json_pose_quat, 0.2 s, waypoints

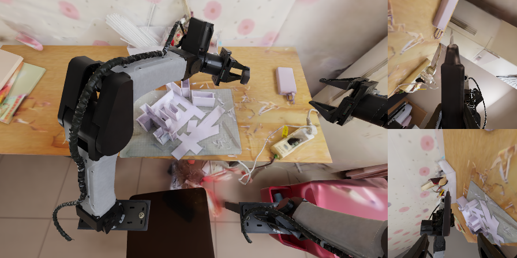R 323 -338 942, 73 53 -43, -51 0 -86, 62. L 424 -152 908, -1 -96 -29, 46 -27 85, 25. Camera 56 -1 1291, 40 1 -92, 2 -100 -1
{"right": {"position": [0.323, -0.338, 0.942], "rotation": [0.506, -0.688, 0.492, -0.169], "gripper": 0.062}, "left": {"position": [0.424, -0.152, 0.908], "rotation": [0.576, 0.783, 0.186, -0.144], "gripper": 0.025}}

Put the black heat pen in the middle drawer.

{"right": {"position": [0.336, -0.310, 0.967], "rotation": [0.554, -0.663, 0.482, -0.146]}, "left": {"position": [0.434, -0.192, 0.920], "rotation": [0.603, 0.759, 0.189, -0.156], "gripper": 0.000}}
